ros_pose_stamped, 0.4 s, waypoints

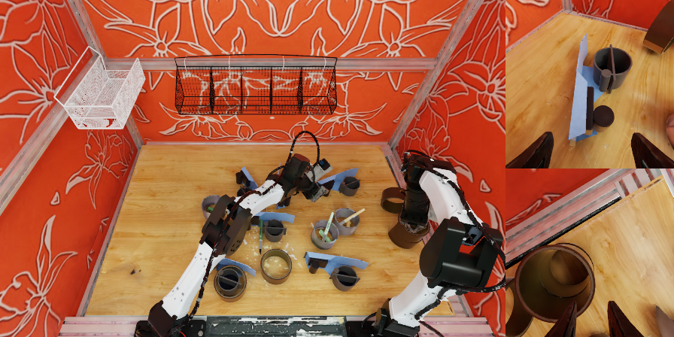R 273 -433 137, -17 -30 -94, -87 49 0, 31. L 479 -186 74, 36 -77 -53, -91 -43 0, 75. Camera -126 68 894, 64 0 -77, 0 -100 0
right_pose: {position: {x: 0.2729, y: -0.4325, z: 0.1365}, orientation: {x: 0.496, y: -0.851, z: 0.090, w: 0.150}}
right_gripper: {position: 0.0307}
left_pose: {position: {x: 0.4787, y: -0.1855, z: 0.0738}, orientation: {x: 0.738, y: -0.468, z: 0.410, w: 0.261}}
left_gripper: {position: 0.0748}

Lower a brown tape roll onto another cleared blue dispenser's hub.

right_pose: {position: {x: 0.2713, y: -0.4421, z: 0.1091}, orientation: {x: 0.496, y: -0.851, z: 0.095, w: 0.145}}
right_gripper: {position: 0.0297}
left_pose: {position: {x: 0.4878, y: -0.2062, z: 0.0540}, orientation: {x: 0.743, y: -0.469, z: 0.402, w: 0.258}}
left_gripper: {position: 0.0759}
